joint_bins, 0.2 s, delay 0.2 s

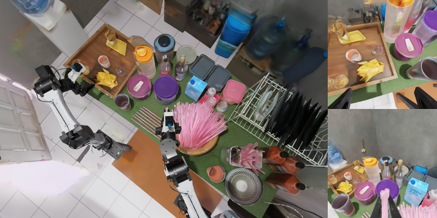R joints 60 93 101 -20 20 7, 301 91 428, 76 62 -20, 62 -78 -5, 10. L joints 67 90 97 -85 47 72, 228 532 289, 72 -16 -67, -19 -98 2, 94. Camera 156 2 1264, 17 12 -98, 58 -81 0

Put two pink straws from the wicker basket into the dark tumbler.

135 152 135 166 108 121 24 128 128 128 128 128 128 255
